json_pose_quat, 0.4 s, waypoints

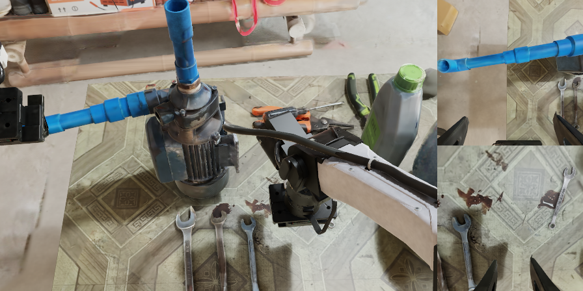R 231 -155 80, 20 -9 -98, 0 -100 9, 35. L 273 274 296, 43 -2 -90, 1 -100 3, 92. Camera -135 6 774, 61 -4 -79, -6 -100 0
{"right": {"position": [0.231, -0.155, 0.080], "rotation": [0.045, 0.994, 0.003, 0.099], "gripper": 0.035}, "left": {"position": [0.273, 0.274, 0.296], "rotation": [0.012, 0.975, 0.010, 0.222], "gripper": 0.092}}

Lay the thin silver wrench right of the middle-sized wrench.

{"right": {"position": [0.305, -0.304, 0.084], "rotation": [0.123, 0.977, 0.119, 0.124], "gripper": 0.027}, "left": {"position": [0.274, 0.274, 0.296], "rotation": [0.011, 0.975, 0.010, 0.223]}}
